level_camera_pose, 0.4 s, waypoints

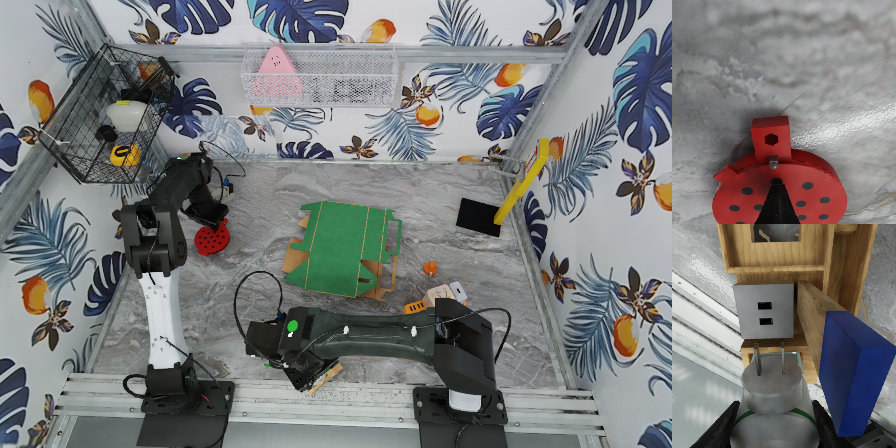R -57 802 167, 2 100 -1, 79 -1 61, 48. L -369 875 583, 0 100 -4, 93 -1 -38, 0. Camera 903, -1 83 56, 100 1 0
R486701292502600499579499561048 L408719396500600496593499462000

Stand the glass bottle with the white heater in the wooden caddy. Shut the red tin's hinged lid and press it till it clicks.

R485704292501600499580500560038 L408720397500600498593500462000
